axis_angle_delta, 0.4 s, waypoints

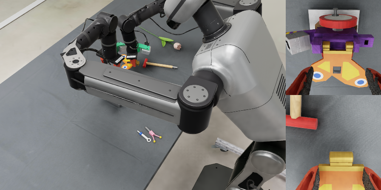R 457 -198 68, -12 -10 -99, -43 90 -4, 43. L 437 18 191, 2 0 -100, -100 8 -2, 53. Camera -115 694 983, 34 -58 -74, -86 -50 0

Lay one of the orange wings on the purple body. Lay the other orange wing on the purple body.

right position: -3.3 0.2 2.5; rotation: 0.00 -0.17 -0.99 9.7; gripper: 0.0
left gripper: 5.4
